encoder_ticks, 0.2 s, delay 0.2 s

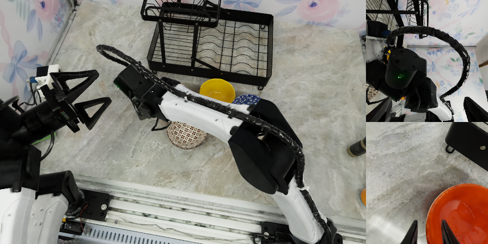R joints 61 132 106 -37 20 21, 318 146 57, 50 20 -84, 53 -84 12, 31. L joints 19 20 22 -3 63 -89, 205 212 281, 71 -70 -2, 1 -2 100, 93. Camera -39 -8 718, 42 7 -91, 16 -99 0
2738,3553,3257,1629,2278,2290,31,2266,2276,2303,2012,2769,1038,93

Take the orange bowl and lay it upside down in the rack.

2743,3565,3281,1604,2298,2290,32,2266,2276,2303,2012,2769,1038,93
